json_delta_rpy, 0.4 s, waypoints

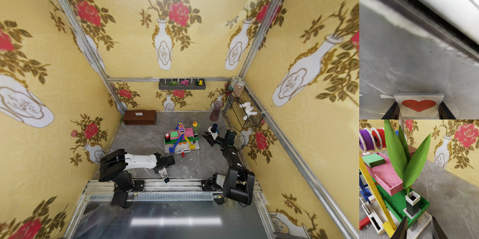R 307 -245 196, 62 74 -24, 77 -63 5, 30. L 125 100 14, 21 12 -97, -52 86 -1, 47. Camera -134 -53 893, 65 0 -76, 0 -100 -1

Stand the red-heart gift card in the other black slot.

{"right": {"position": {"x": 0.0, "y": -0.2, "z": -0.8}, "rotation": {"roll": -0.1, "pitch": 0.2, "yaw": -0.2}}, "left": {"position": {"x": -0.8, "y": -0.6, "z": 42.3}, "rotation": {"roll": -0.2, "pitch": 0.2, "yaw": -0.6}, "grip": 0.02}}
